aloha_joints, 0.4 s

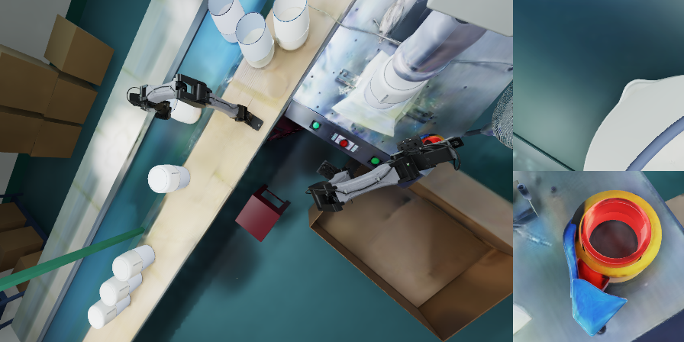R joints -31 57 52 -46 -1 -1, 244 -451 168, 55 -30 -78, -49 -87 -1, 80. L joints 122 106 99 -59 -5 3, -247 678 156, -29 29 -91, 86 50 -11, 10. Camera -49 -142 968, -18 22 -96, 55 -79 -28
[2.121, 1.851, 1.725, -1.024, -0.087, 0.058, 0.11, -0.544, 1.002, 0.913, -0.794, -0.010, -0.021, 0.87]

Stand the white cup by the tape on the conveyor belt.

[2.145, 1.900, 1.805, -0.985, -0.087, 0.005, 0.00, -0.544, 1.002, 0.913, -0.794, -0.010, -0.021, 0.88]
